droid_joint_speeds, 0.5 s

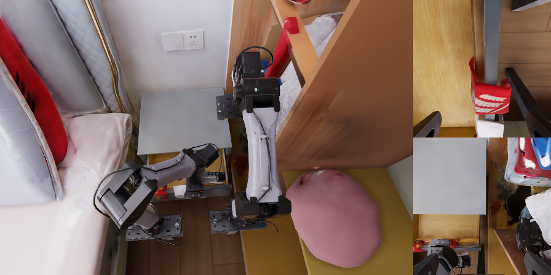R joints -2 81 110 -92 -1 -2, 280 -164 334, 45 1 -89, 1 -100 -1, 92. L joints -49 87 44 -46 1 41, 150 -9 12, -1 0 -100, -100 1 1, 91. Camera -111 -44 903, 47 -2 -88, -8 -100 -2

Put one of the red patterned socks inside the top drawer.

[0.00, 0.00, 0.00, 0.00, 0.00, 0.00, 0.00, -0.03, 0.08, -0.19, 0.27, 0.00, -0.03, 0.00]
